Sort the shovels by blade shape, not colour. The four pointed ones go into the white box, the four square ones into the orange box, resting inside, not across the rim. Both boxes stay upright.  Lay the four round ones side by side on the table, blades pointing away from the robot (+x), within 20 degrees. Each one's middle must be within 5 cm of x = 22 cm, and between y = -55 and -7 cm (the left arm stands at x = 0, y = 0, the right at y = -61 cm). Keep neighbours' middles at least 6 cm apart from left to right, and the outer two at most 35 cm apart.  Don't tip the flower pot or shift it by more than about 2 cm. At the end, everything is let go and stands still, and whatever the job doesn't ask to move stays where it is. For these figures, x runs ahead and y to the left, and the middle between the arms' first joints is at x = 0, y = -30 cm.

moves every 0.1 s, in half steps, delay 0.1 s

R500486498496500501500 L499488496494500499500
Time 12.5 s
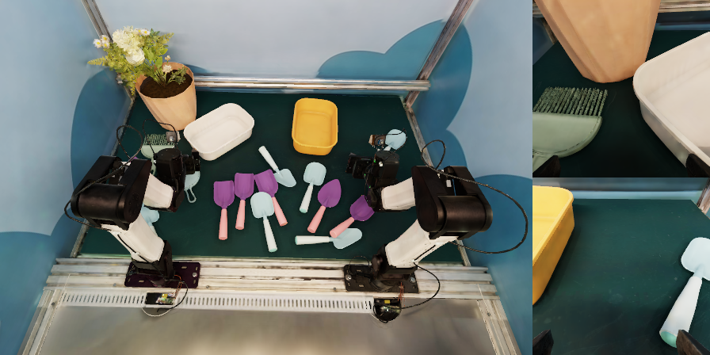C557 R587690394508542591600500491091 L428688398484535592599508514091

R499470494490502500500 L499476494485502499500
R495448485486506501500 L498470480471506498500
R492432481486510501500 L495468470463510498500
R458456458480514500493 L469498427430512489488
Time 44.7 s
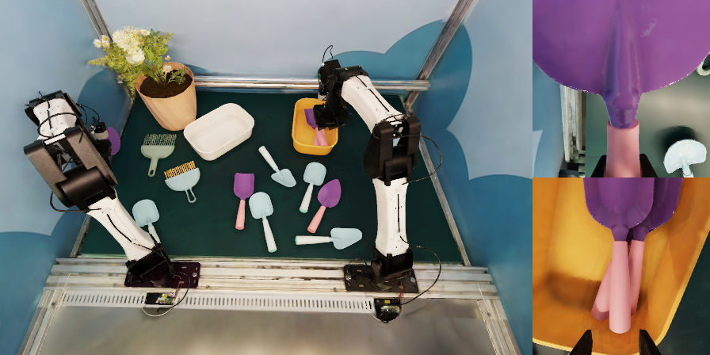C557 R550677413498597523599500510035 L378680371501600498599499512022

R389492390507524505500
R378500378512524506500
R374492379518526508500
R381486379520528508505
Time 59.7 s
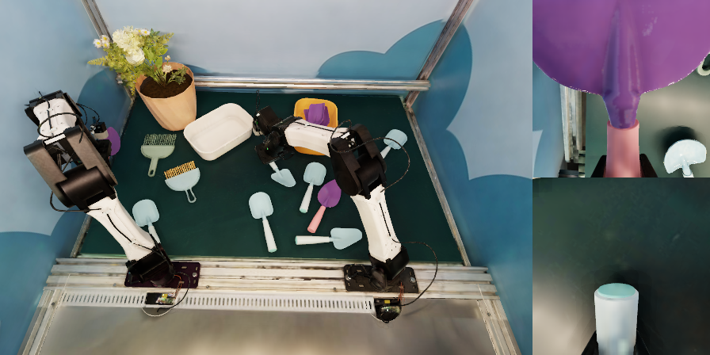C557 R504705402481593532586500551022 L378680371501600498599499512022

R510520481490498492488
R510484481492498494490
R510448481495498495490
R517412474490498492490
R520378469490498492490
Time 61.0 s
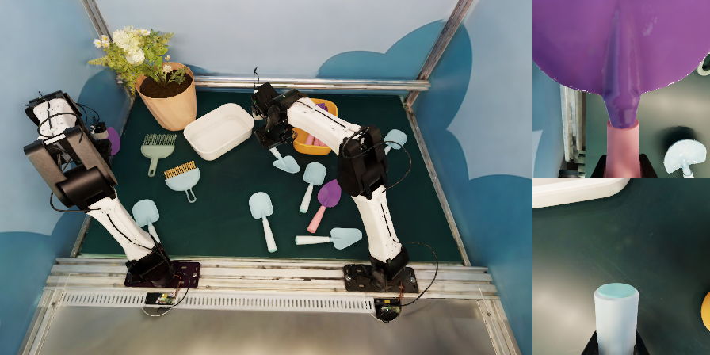C557 R505685400485595525586500551022 L378680371501600498599499512022

R498464500505498503490
R498464502507498503490
R498466502507500503490
R500472500
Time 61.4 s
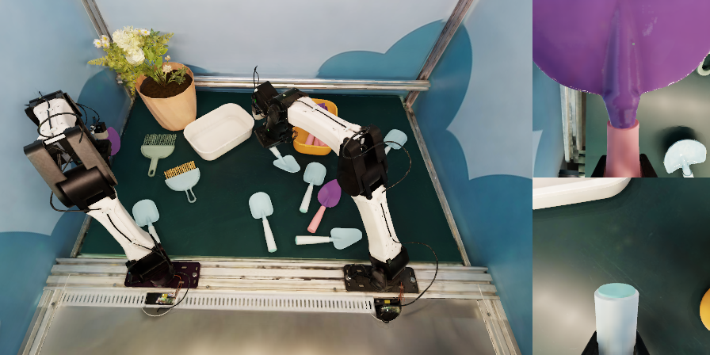C557 R505683400484595526586500551022 L378680371501600498599499512022

R500476500
R498484500
R498494500
hold
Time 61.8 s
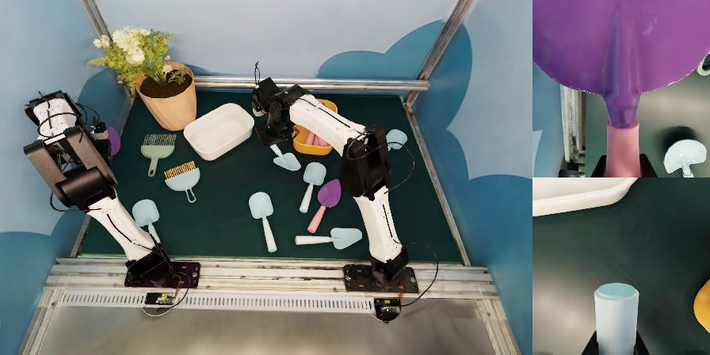C557 R505680400483595528586501551022 L378680371501600498599499512022

R500504502
R500504502
R500504502
R502506502
R502506500
R502506500
R500506500
R500506500
R500506500
R500506500
R500506500
R500506500
R500506500
R486496485500498500490
R473488469502498502490
R444490441500496502490
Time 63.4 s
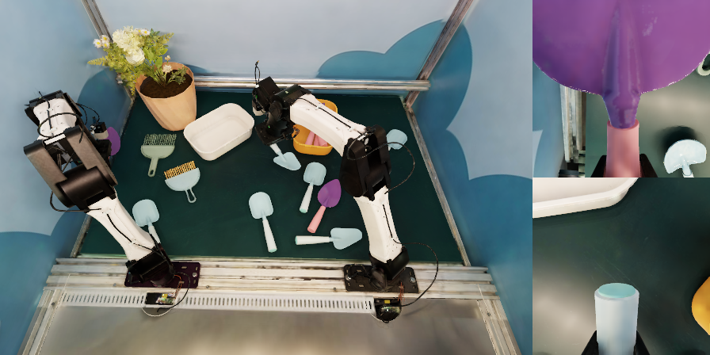C557 R504679399483594528586500551022 L378680371501600498599499512022

R421494413500494500490
R394498395500490500490
R383506389500490500490
R377504390503490505490
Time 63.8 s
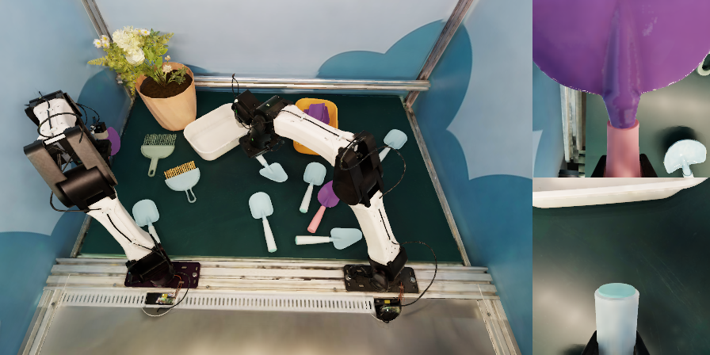C557 R488680384482595527581499559022 L378680371501600498599499512022

R374502397506490509490
R383520407504490509490
R389534416504492509490
R420572436500494502490
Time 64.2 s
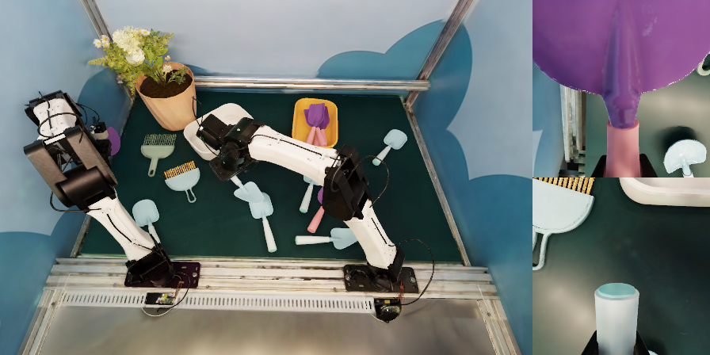C557 R468680365475593527575501567022 L378680371501600498599499512022

R444602451497496497490
R468618478497498495490
R487628497497502495490
R499616506497502495490
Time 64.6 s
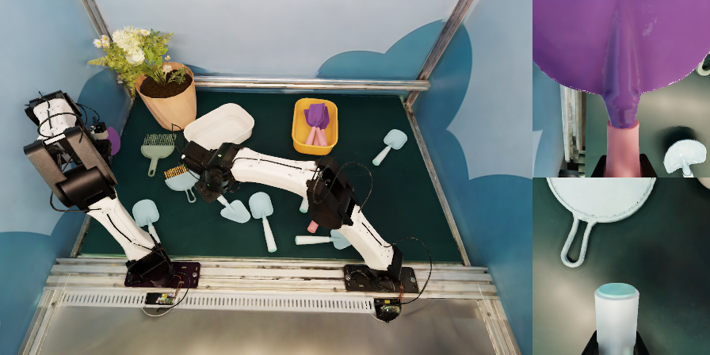C557 R462694357476594524572501570022 L378680371501600498599499512022

R503596505499502496490
R503560505
R503534505
R501518506500502500514
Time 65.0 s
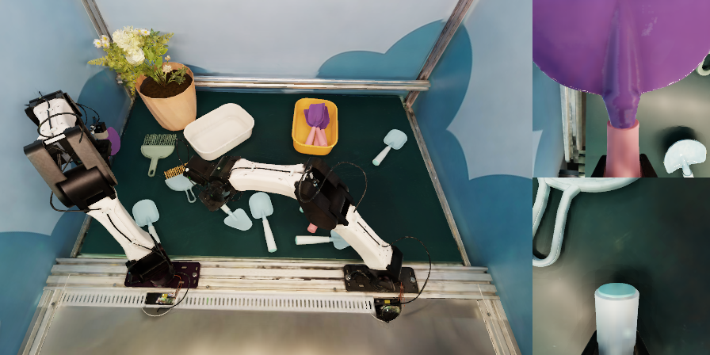C557 R462704357477595523572500570022 L378680371501600498599499512022

R501510506500502498514
R505506505500502498511
R507502503
R509460502
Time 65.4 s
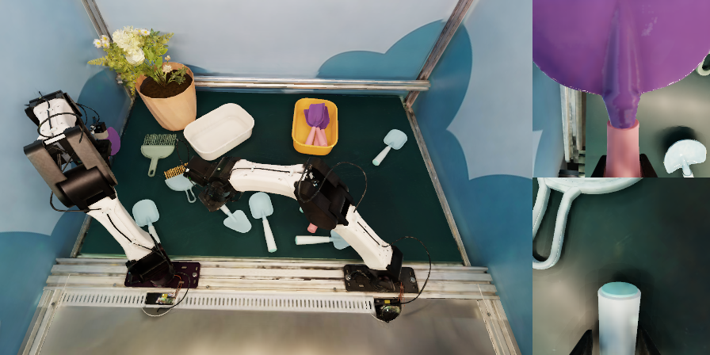C557 R462704357477594524572500570035 L378680371501600498599499512022

R509418502500502502500
R513384495499506504500
R520364487495510505500
R553394461485524499500
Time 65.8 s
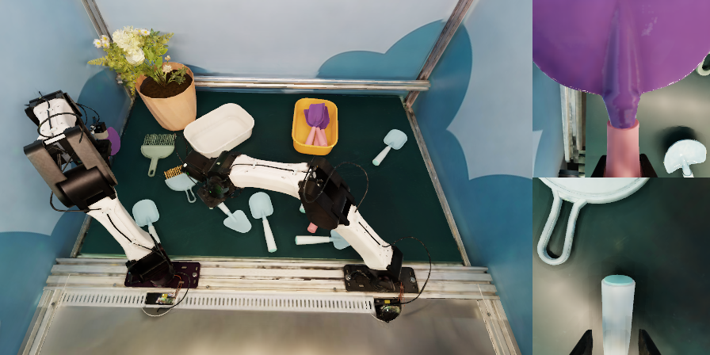C557 R463693357477594524572500569035 L378680371501600498599499512022

R582436434474534494500
R624480404462548486509
R647508387455558481509
R655514377457562481509
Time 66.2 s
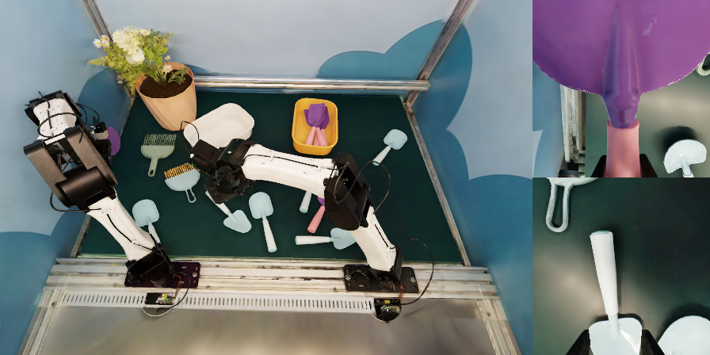C557 R478685348485598516585505553043 L378680371501600498599499512022

R651508378461562480505
R625514398470554484507
R603524419477546489505
R570536447485528489500
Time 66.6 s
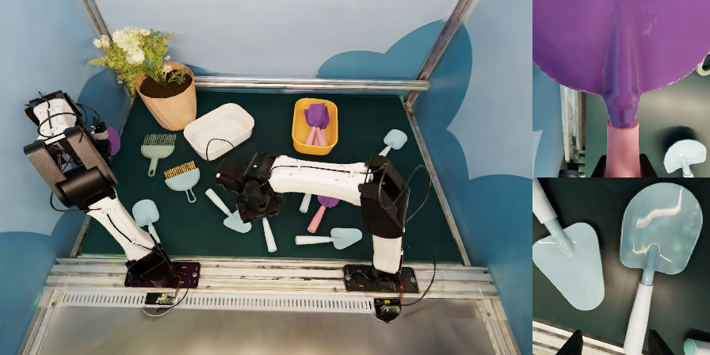C557 R499687332497600503596502528051 L378680371501600498599499512022

R544540469490514490500
R515524486495506495500
R506512490
R508508490
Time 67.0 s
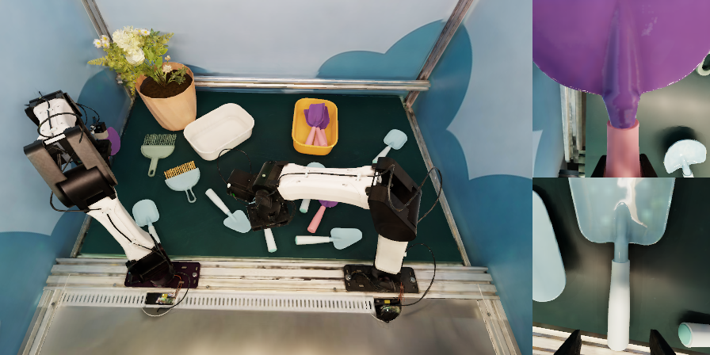C557 R503691330499600501597500523051 L378680371501600498599499512022

R510508490495502497500
R510508488495500495500
R511508487495500495500
R510508490495500495500
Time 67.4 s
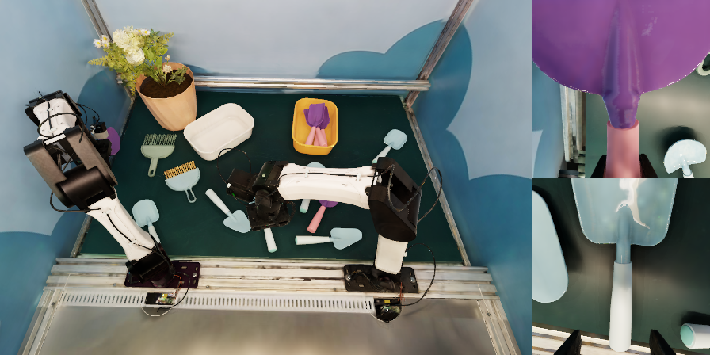C557 R503691329499600501597501522051 L378680371501600498599499512022

R510508490497500495500
R508504492
R507504494
R505504497
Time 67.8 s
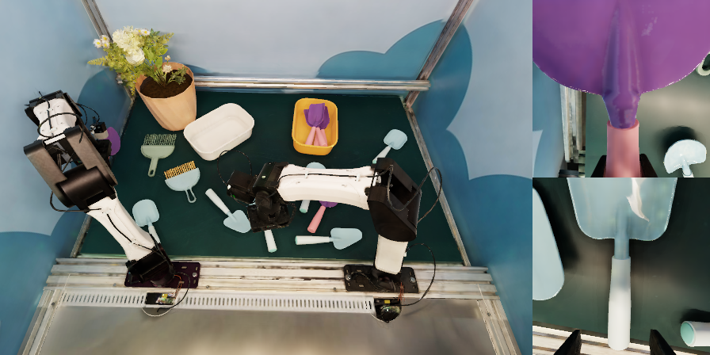C557 R504691328500600500597500522051 L378680371501600498599499512022

R504502499
hold
hold
hold
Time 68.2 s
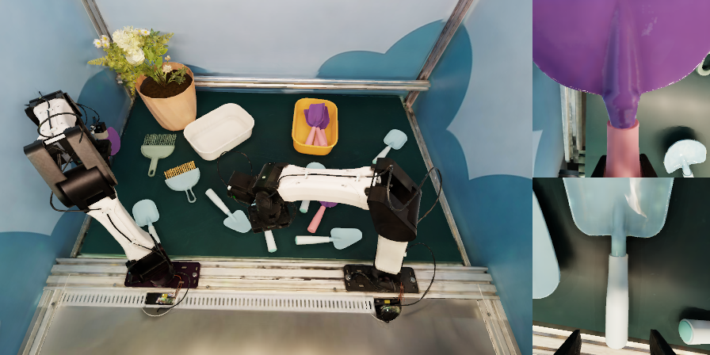C557 R505691328501600499597499522051 L378680371501600498599499512022

hold
R496528501500502500500
R492556502500504502500
R492568502
R488564503
R483544506504500507500
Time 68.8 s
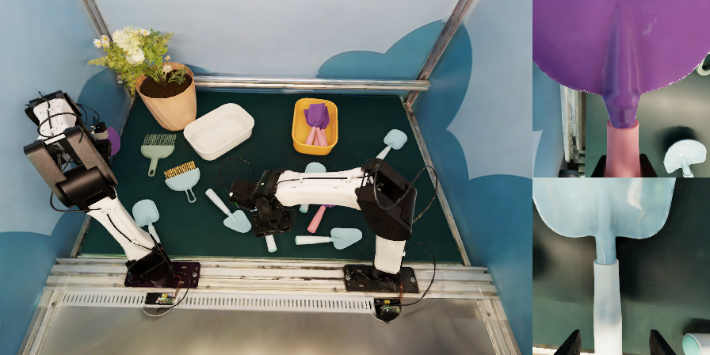C557 R507701327505600498598496521051 L378680371501600498599499512022

R481532508504500507500
R483526508501500506500
R487526507
R489522505
